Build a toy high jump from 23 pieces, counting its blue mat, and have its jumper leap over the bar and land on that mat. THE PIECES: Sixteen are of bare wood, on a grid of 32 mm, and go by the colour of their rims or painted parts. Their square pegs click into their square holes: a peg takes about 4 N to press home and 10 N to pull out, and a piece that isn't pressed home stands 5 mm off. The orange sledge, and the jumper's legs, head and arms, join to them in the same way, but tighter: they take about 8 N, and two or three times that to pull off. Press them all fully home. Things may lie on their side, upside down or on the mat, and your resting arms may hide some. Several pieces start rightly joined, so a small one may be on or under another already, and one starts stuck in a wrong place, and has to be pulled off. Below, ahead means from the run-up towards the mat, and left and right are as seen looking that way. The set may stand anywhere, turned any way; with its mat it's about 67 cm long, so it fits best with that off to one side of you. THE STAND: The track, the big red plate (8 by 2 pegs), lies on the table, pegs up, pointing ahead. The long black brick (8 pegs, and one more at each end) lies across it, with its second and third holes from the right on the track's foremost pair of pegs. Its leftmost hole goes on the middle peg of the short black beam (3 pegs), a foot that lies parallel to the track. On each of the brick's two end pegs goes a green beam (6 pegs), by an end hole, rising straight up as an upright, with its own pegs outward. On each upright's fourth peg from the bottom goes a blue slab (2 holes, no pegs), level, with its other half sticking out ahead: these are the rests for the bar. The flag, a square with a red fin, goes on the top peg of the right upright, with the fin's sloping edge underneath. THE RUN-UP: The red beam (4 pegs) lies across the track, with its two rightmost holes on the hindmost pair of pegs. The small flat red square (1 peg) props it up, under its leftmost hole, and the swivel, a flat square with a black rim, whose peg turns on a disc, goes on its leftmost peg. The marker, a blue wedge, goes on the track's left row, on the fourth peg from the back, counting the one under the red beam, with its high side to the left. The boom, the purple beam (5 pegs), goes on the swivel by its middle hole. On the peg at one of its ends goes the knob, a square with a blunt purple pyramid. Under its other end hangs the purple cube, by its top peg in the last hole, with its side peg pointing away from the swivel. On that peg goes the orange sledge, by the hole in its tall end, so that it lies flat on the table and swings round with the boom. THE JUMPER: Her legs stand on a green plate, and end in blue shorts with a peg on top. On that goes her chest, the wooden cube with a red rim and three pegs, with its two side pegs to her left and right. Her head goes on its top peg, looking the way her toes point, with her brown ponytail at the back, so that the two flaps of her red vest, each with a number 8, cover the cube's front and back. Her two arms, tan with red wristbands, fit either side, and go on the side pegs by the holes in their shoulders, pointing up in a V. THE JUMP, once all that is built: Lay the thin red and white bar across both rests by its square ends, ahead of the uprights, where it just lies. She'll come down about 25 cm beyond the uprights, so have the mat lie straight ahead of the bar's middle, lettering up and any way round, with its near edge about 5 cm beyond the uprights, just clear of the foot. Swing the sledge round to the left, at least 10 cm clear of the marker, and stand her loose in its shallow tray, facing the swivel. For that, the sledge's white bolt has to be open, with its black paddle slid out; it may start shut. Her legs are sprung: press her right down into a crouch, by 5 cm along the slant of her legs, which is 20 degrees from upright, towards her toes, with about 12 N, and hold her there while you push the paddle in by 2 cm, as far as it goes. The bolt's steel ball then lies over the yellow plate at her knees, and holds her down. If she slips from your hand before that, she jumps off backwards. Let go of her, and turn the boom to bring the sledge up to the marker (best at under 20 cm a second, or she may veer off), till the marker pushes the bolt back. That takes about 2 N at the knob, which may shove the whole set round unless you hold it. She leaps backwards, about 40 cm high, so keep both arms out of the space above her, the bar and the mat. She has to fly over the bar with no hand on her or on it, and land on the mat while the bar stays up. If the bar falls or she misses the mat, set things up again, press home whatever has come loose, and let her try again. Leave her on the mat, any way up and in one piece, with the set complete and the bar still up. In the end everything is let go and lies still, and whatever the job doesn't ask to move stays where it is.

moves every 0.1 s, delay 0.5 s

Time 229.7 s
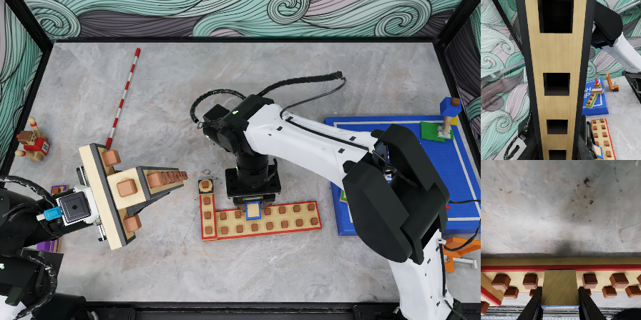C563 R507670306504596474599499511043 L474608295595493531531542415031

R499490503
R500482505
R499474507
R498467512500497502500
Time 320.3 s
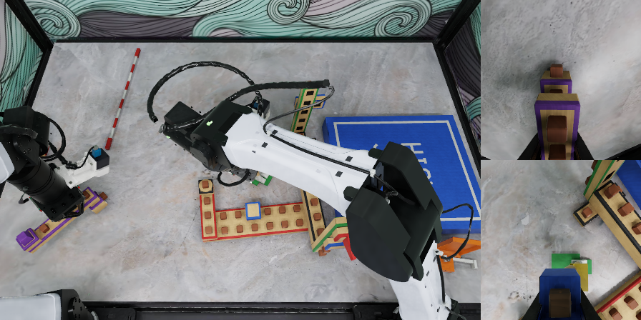C563 R504657330526587543587498450029 L415666305500600498573499431031

R499498500 L499503502
R499498500 L499503502
R499498501 L499503501
R499498500 L500503500
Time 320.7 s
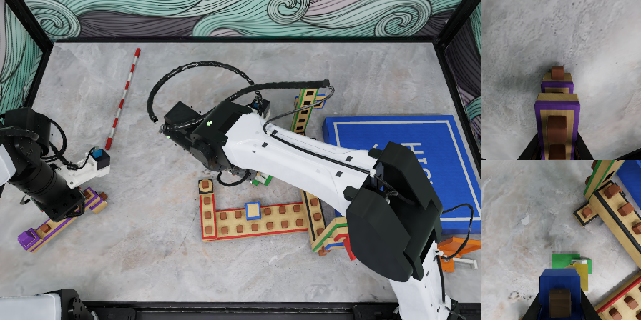C563 R504657330526587543587498450029 L415667305499600499573500431031

R499498500 L500502500
R499498500
hold
hold
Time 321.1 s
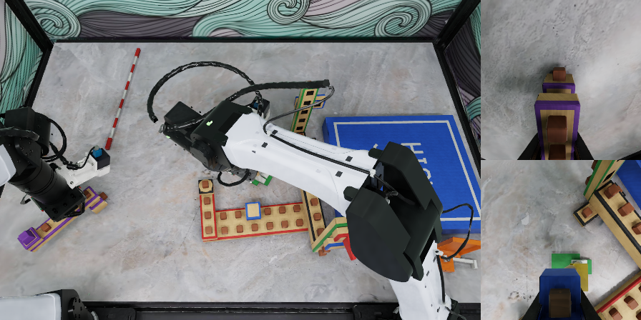C563 R504657330526587543587498450029 L415667306499600500573501431031

hold
hold
L500501499499501500490
L500503499
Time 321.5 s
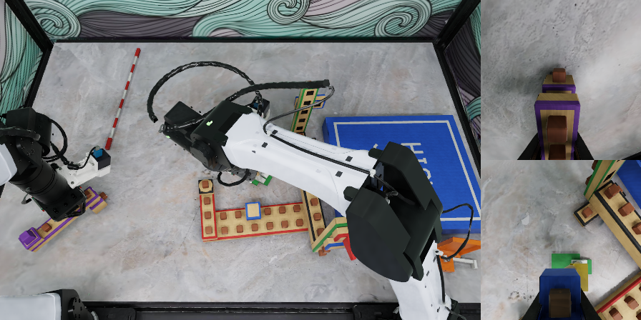C563 R504657330526587543587498450029 L415668306499600499573500431031

L500504498
L499506498
L499507497499500501490
L499508496498500501490
L499509495497500501490
L499510493496500501490
L499510491495500501490
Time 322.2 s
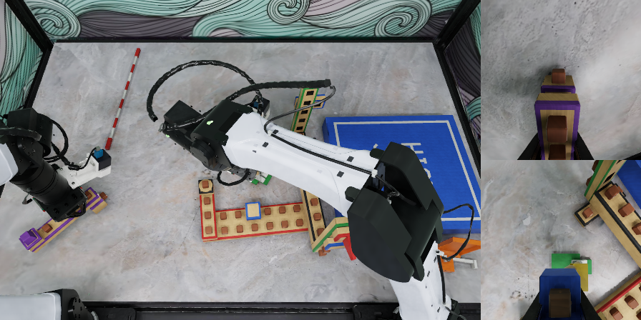C563 R503657330526587543587499450029 L415669306500600499573499431031

L499509490495500501490
L499510487494500501490
L499512484493500501490
L499512484493500501490
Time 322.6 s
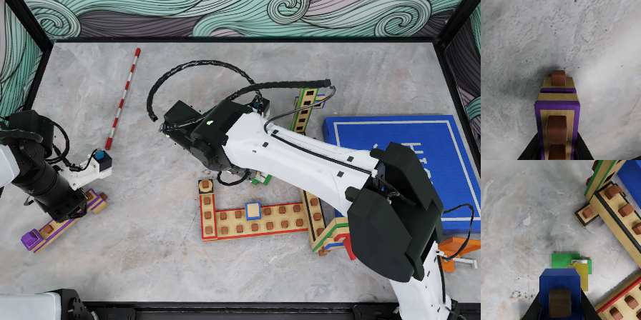C563 R503657330526587543587499450029 L415670306500600499573499432031

L499512485493501501490
L499508491496500501490
L500504496499500500490
L500500499
L500496502501500500490
L499496501
L499496501
L499498501
L499500501
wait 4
L499503497500500500490
L499505493499499499490
L500508490498499499490
L500510488496500499490
L500511486494500499490
L500513484493500499490
L500514482492500500490
L500516479490500500490
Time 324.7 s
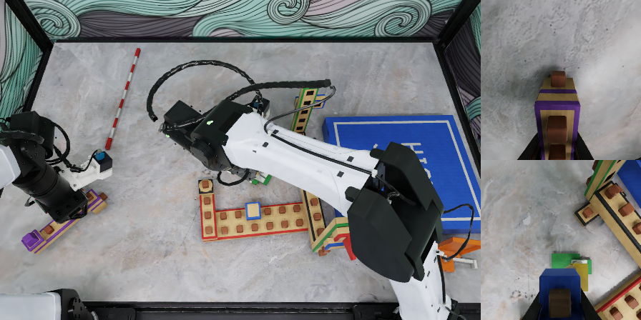C563 R503657330526587543587499450029 L415670305500600499573500432031

L501515479490499501490
L502515478490498501490
L501515479489498500490
L500515480489497499490
L499515480490499498490
L500516480491500497490
L500516479492502498490
L500516478492503500490
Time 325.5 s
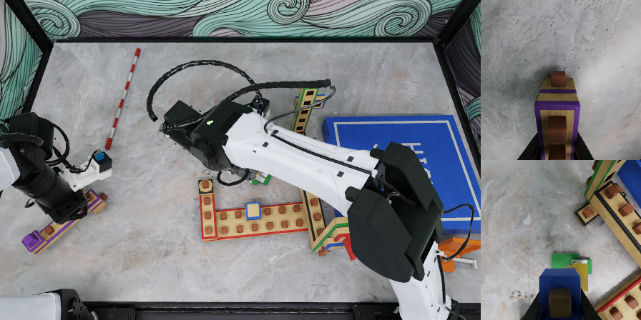C563 R503657330526587543587499450029 L415671305500600500573500432031

L501515479491503502490
L501515481490503503490
L501515480489501501490
L500515480489500500490
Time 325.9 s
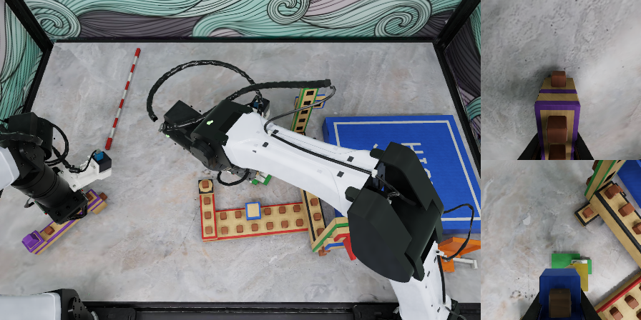C563 R503657330526587543587499450029 L415671305501600500574499432031

L500511487492499500490
L500506494496500500490
L500501497498500499490
L500496501500500499490
